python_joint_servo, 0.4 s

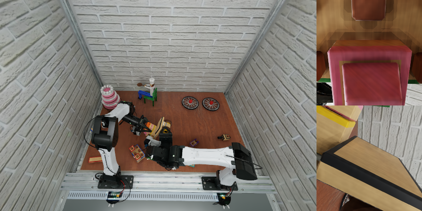R joints 80 96 71 -35 72 -36, 225 20 214, 96 -1 -29, 29 7 95, 51. L joints -8 111 79 -85 68 -76, 272 109 159, -30 -90 -33, 95 -23 -23, 31. Camera -115 67 889, 62 0 -79, 1 -100 1
right.servo_j([1.393, 1.670, 1.237, -0.609, 1.250, -0.626])
right.gripper.move(0.051)
left.servo_j([-0.144, 1.933, 1.386, -1.476, 1.191, -1.325])
left.gripper.move(0.031)

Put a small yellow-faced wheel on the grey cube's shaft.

right.servo_j([1.337, 1.718, 1.302, -0.756, 1.262, -0.528])
right.gripper.move(0.010)
left.servo_j([-0.169, 1.908, 1.366, -1.574, 1.131, -1.231])
left.gripper.move(0.000)
